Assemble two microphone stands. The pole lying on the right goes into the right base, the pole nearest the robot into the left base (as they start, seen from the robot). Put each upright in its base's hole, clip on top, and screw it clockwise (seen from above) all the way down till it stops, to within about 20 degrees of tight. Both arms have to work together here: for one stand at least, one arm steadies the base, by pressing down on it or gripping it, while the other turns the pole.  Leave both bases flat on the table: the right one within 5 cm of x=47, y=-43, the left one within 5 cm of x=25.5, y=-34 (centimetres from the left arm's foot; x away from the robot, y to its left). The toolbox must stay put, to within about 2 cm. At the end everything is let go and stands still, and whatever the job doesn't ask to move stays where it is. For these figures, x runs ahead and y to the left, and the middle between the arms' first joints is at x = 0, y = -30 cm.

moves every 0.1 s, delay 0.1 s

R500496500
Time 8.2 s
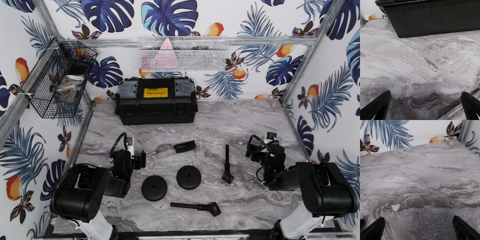C550 R593703379506540591598513488093 L445707374498546589600508498092

R499492500
R498487499500500500488
R496480500501500500488
R491479499501500501474
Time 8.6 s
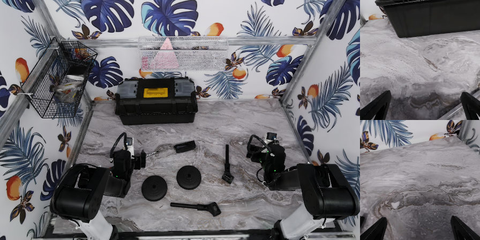C550 R592703378506542590598513487084 L445707374498546589600508498092

R488482498499500501480
R483487495495500503477
R481490492492500504487
R474491488488500505490
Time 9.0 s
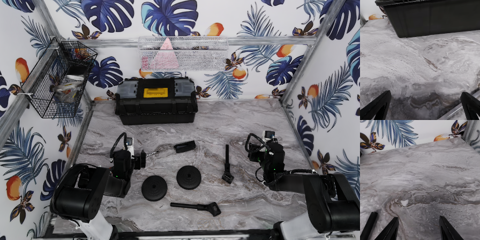C550 R588699376503545589599513490053 L445707374498546589600508498092

R470493484484501506500
R466494480480501505500
R467497476477502504500
R480501479481504502500
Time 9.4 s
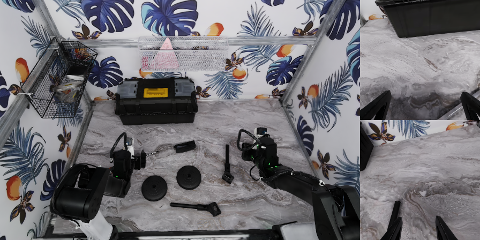C550 R576694373497556583598517493046 L445707374498546589600508498092

R481506477480505499500
R479509475479505498500
R481504480484504498500
R480508481484504496500
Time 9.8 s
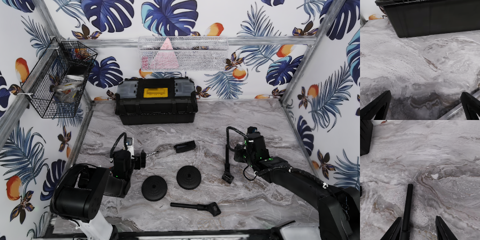C550 R566694367495570571598516491046 L445707374498546589600508498092

R484514480484505494500
R483514482485505493500
R489507487490504495500
R495505490492505495500
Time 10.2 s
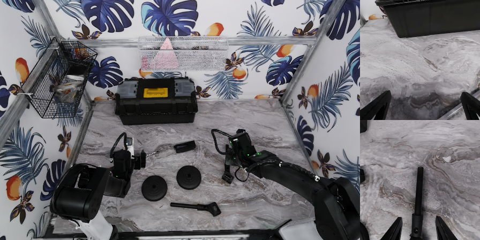C550 R558698362498580560599510490046 L445707374498546589600508498092

R497504492494505495500
R493504493494503495500
R493504494495503495500
R496502496496503495500
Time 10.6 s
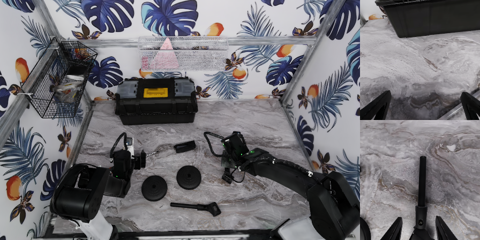C550 R555700359501585553599506488046 L445707374498546589600508498092

R498500497498503496500
R498500498498503496500
R498500498498503496500
R496501498498502496500
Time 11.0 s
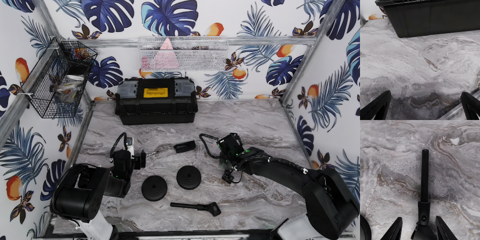C550 R553702358503586550599503487046 L445707374498546589600508498092

R498500499499502496500
R501498500500502497500
R503497502501503497500
R503496502501503497500
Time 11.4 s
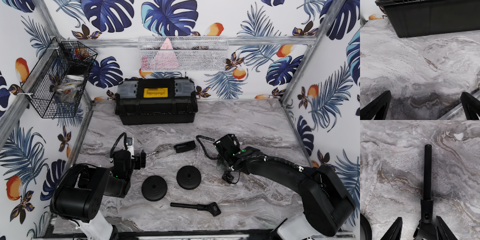C550 R551703357505587548599502488046 L445707374498546589600508498092

R503496502501502497500
R502496502501502498500
R502496502501502498500
R502496502501502498500
R502496502
R502496503
R502496502
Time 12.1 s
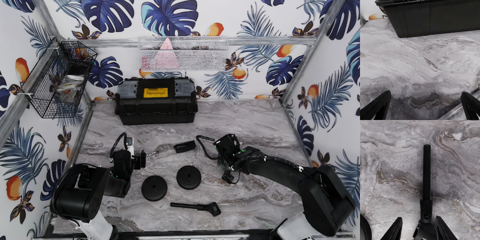C550 R552703357505587548599501487046 L445707374498546589600508498092

R502497502
R502498501
R502498501
R501498501
R501498501
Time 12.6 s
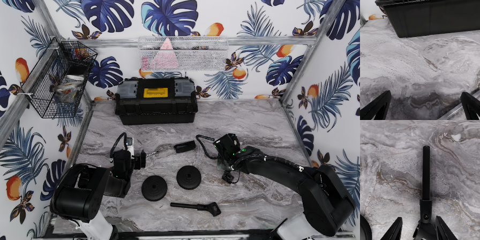C550 R552702357506587549599501486046 L445707374498546589600508498092

R501498501
R501499501
R501499501
hold
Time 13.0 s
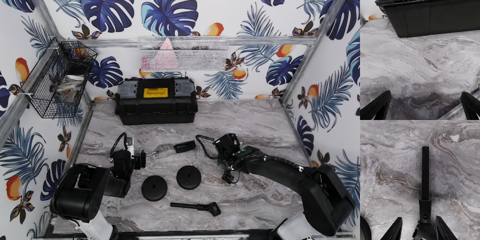C550 R552702357507587549599500486046 L445707374498546589600508498092

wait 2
R501501505502500499500
R503503508
R506509518506500499500
R509514528510500499500
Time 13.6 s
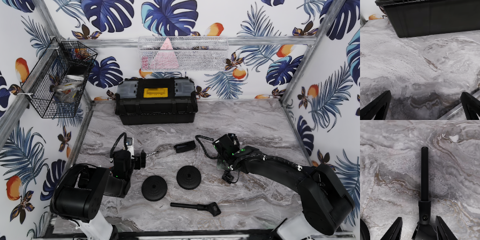C550 R552703358508587549599500485046 L445707374498546589600508498092

R512519534513500498495
R514521534513501497495
R511516533513500498500
R506507525510499500500
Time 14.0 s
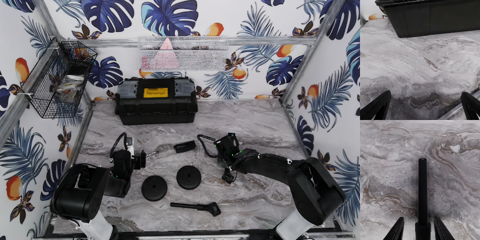C550 R554709365510582556599499485042 L445707374498546589600508498092

R505505522509499500500
R505506518508500500500
R507510515506500499500
R508512512505500499500
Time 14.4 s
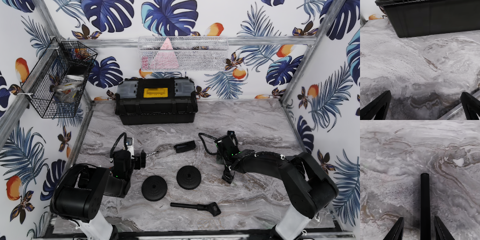C550 R554711371509578562599500485042 L445707374498546589600508498092

R508508509504500499500
R507507508503500500500
R506507507
R506510506
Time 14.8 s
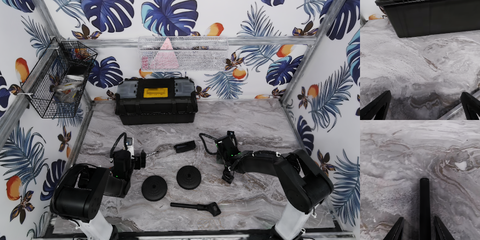C550 R555714374510576564599500485042 L445707374498546589600508498092

R505509504
R505507503
R505506503
R505505502
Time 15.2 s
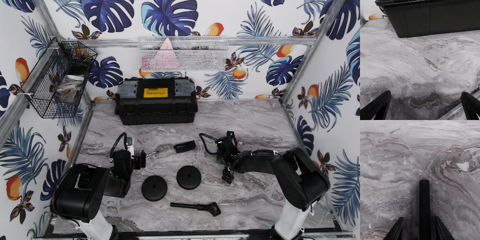C550 R555715375510576564599500485042 L445707374498546589600508498092

R505506501
R505505500
R505504500
R505504499
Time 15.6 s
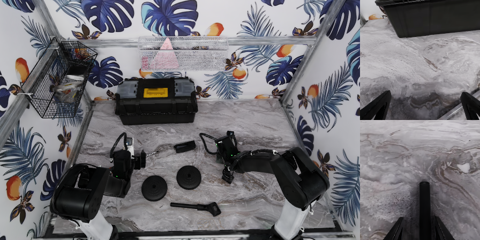C550 R555716375510576565599500485042 L445707374498546589600508498092

R505504499
R505505499
R505504499
R505505499
R505505499
R505504499
R505505499
R505505499
R505505499
R505505499
R505504499
R504504499
R502503500
R500502500
